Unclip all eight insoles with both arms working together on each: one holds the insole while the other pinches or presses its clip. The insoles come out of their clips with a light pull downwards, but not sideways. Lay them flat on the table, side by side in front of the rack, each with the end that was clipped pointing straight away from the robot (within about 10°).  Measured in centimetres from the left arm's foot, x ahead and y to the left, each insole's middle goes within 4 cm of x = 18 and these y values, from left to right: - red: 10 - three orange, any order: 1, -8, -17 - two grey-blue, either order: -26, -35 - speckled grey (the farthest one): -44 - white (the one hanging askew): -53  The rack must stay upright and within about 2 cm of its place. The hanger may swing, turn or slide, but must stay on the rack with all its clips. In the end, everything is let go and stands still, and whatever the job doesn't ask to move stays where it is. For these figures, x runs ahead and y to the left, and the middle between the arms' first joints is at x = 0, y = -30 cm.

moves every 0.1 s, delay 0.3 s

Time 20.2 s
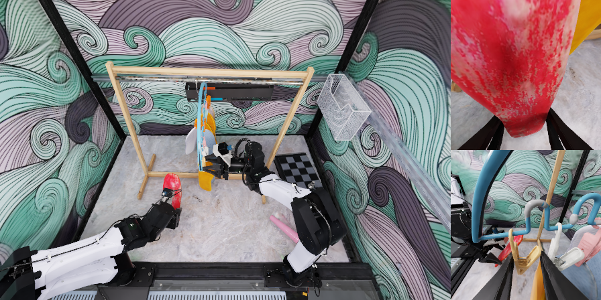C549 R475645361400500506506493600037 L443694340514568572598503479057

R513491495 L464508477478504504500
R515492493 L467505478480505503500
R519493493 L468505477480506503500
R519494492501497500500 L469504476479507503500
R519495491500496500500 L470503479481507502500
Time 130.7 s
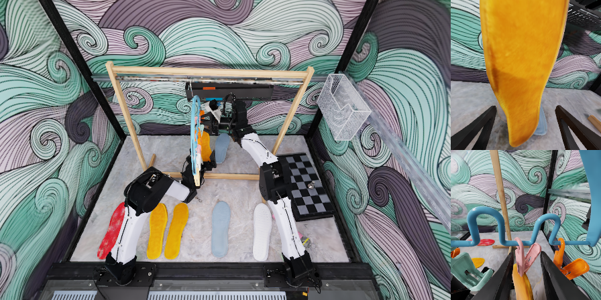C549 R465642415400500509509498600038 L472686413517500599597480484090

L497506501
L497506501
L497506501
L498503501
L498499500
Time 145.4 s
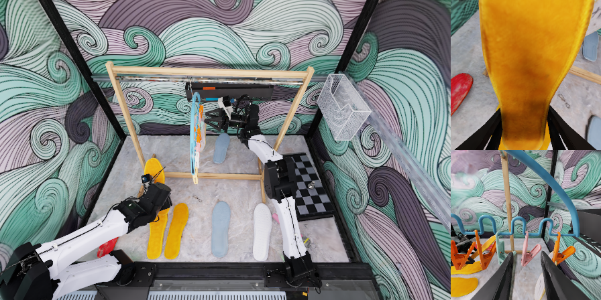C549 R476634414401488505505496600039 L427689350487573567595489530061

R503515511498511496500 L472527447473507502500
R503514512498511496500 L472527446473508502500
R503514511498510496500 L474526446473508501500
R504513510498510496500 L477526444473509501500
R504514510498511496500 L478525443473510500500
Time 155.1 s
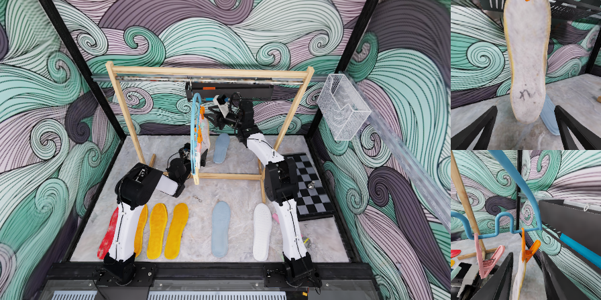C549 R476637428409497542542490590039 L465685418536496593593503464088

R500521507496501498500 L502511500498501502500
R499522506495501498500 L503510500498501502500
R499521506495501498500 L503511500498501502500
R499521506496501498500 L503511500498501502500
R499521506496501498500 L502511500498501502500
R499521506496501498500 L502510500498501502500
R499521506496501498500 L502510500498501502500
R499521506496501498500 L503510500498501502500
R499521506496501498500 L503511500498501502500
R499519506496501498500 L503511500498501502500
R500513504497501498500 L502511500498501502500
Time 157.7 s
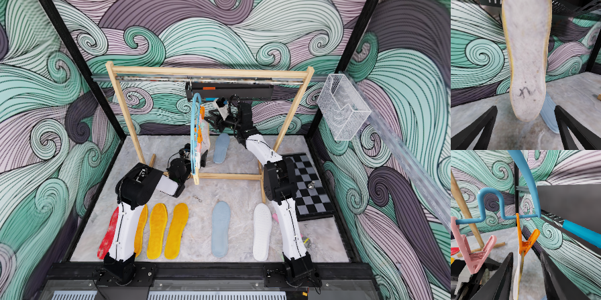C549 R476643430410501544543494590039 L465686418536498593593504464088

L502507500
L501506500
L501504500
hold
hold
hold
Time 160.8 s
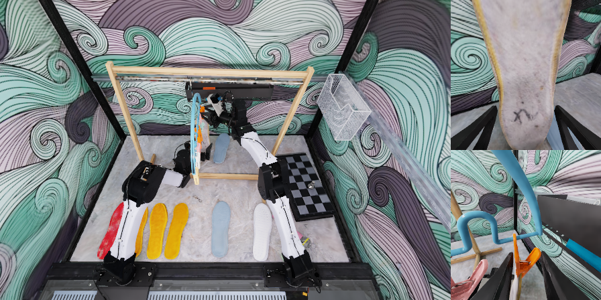C549 R470640433411500545545491589039 L470686430536499593593505464088

R496512501
R496512501
R496512501
R496512501
R496510501
R497505500
hold
R500495499
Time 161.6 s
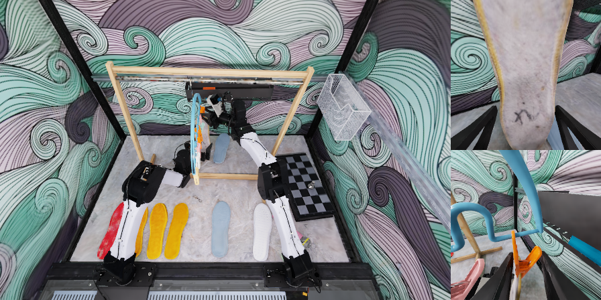C549 R469642434410501544544492589039 L470686430536499593593505464088

R501495499
R501495499
R501495499
R501495499
R501495499
R501495499
R501495500
R501495500 L501500500500500500495
R501495500 L500500500500500500495
R501496500 L500500500500500500492
R501497500 L500500500500500500492
R501498500 L500500500500500500492
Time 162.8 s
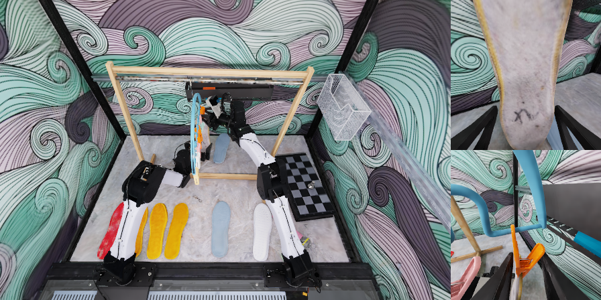C549 R469644434410501544544493589039 L470686430536499593593505464085

L501500500500500500492
L500500500500500500492
L500500500500500500492
L500500500500500500495
R501499500500501500492 L500500500500500500506
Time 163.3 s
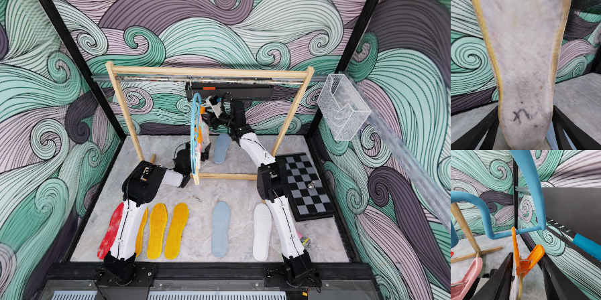C549 R469643434410501544544492589039 L470686430536499593593505464074

R501500500500501500492
R501500500500500500484
R500500500500500500484
R501500500500500500484
R501500501500501500489
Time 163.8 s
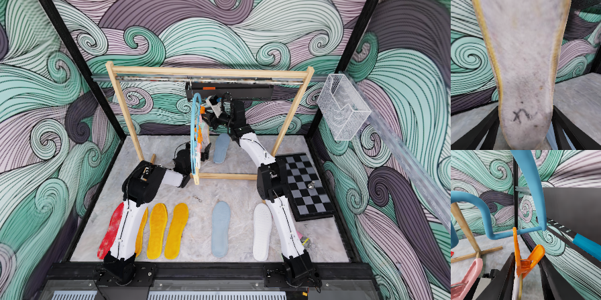C549 R468643434410501544544492590030 L470686430536500593593505464073

R501500501500501500490
R501500500500501500492
R501500501500501500492
hold
hold
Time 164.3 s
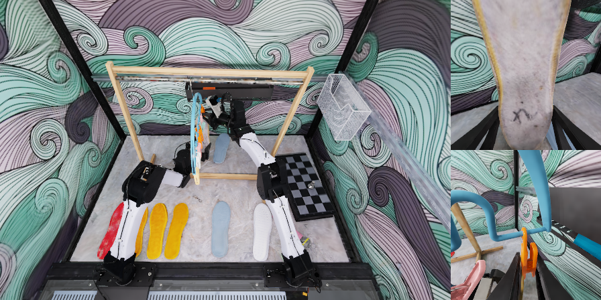C549 R468643434410501544543492590019 L470686430536500593593505464073

L500506500
L499512499
L492511497
L486507495
L476492490500500500500
L466482487
L466472490
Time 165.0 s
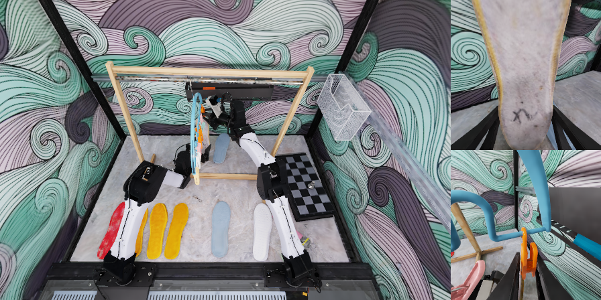C549 R468643434410501544544492590019 L470689429537501593593505463073

L468457486503499498500
L472456480502500498500
L479467479
R501494498501500500515 L482475474498500500500
R501489497502500501515 L483483468495499501500
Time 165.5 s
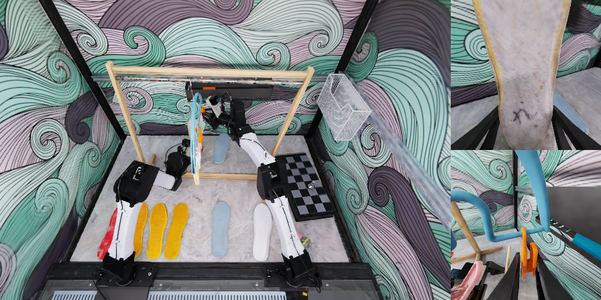C549 R469643434410501545544493589019 L458687424536504593593504464073

R501487496502499501511 L485489467493499501500
R502482495503499501507 L487486464493498500500
R502476494504499501507 L489488461493498500500
R502472493505499502500 L489494455490497501500
R502470492505499502500 L490495454490496501500
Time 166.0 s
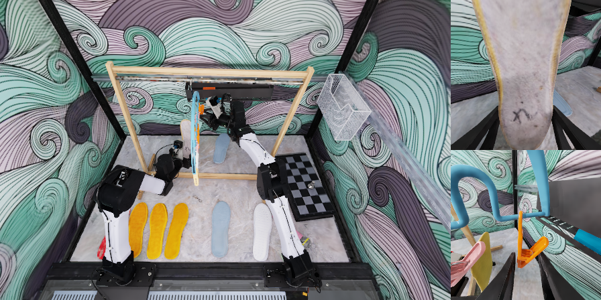C549 R469644434411502545544493589036 L452681413536510593593504464073

R502468492505499502500 L491496454489496501500
R503466491506499502500 L491499453488495501500
R503466491506499502500 L491502467491495501500
R507465489506499502500 L492507466490495501500
R511467487505499502500 L492512462488494502500
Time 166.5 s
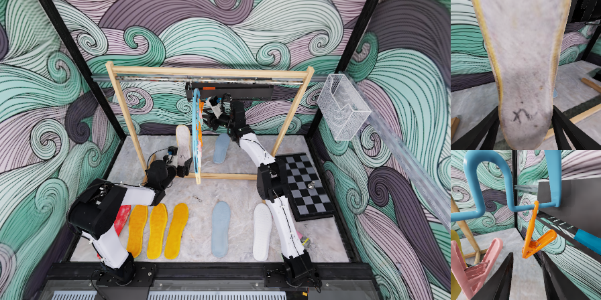C549 R469644434411502545544493589039 L450678397535520592593502464073

R513470486505499502500 L492513453486494502500
R515471485505499502500 L494510452487494502500
R519472487506499502500 L494513453486493502500
R520473487506499502500 L494521454485493503500
R522473485506499502500 L494527454483492504500
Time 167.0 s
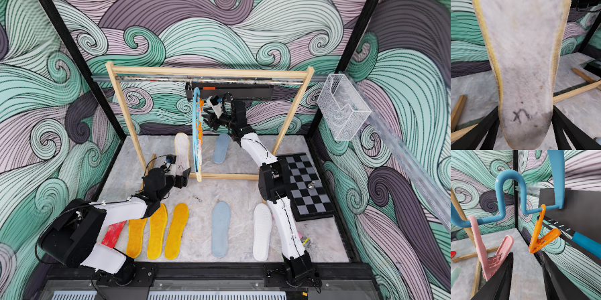C549 R470642432411502545545493589039 L450678382533530589594500465073

R522474482506498502500 L495529454483492504500
R522474480506498502500 L495530455483491504500
R516473484506498502500 L490524468488491504500
R516474477505500501500 L492524470488490504500
R518478469503502500500 L496524468487490505500
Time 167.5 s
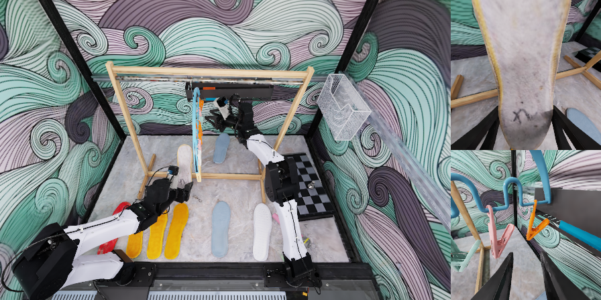C549 R478642429411502546546494588039 L455681364532544584594497466073

R521481464501504500500 L501522465486491505500
R523476463502507500500 L505517468486491504500
R524476463503509499500 L507511473487489504500
R525481462501511498500 L509513474486489504500
R518483474502508499500 L501512482490489505500
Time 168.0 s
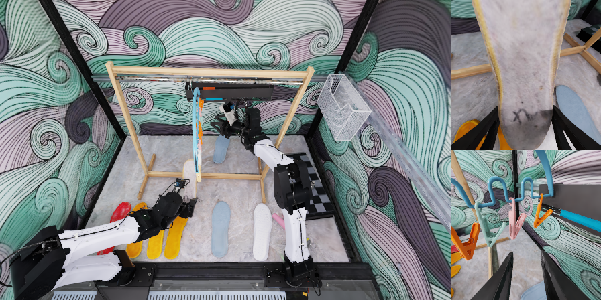C549 R484642418412506548548497588039 L459690350528560575595496469073

R518486475501509499500 L501511484489489505500
R518492472498510498500 L507510484488490506500
R522498464496511497500 L516508482487490506500
R517491473498508498500 L509507486490492505500
R517490473498508498500 L507508485489492506500
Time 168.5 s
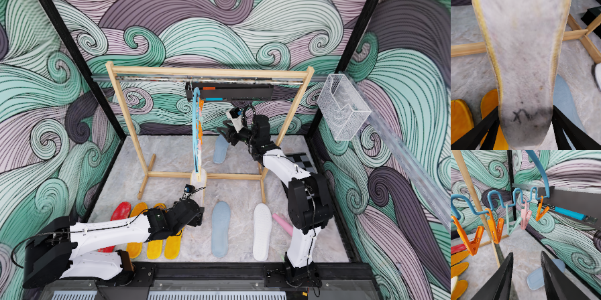C549 R493640406419509558558498582039 L467694341522572566596494474073

R518497471496509498500 L509510482486492507500
R522506464493511497500 L520510480484493507500
R526504463493512497500 L524511475482493507500
R529501466493514497500 L522513473481493508500
R530503471492514497500 L517513474481493508500
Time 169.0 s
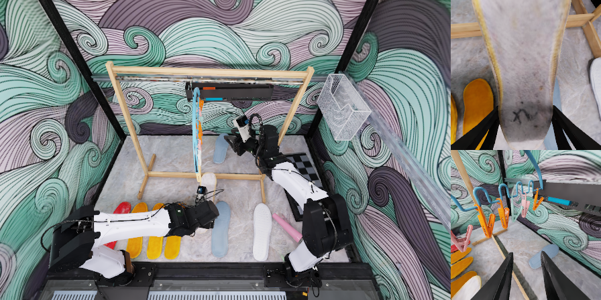C549 R501640393427515567567499574039 L479696336516582556598494480073

R533508475490515498500 L517513473481493509500
R536512477489516498500 L517512472480493509500
R536515479489515498500 L516511473481494509500
R540514481489516498500 L516512472481494510500
R543514482489517498500 L515512472480494511500
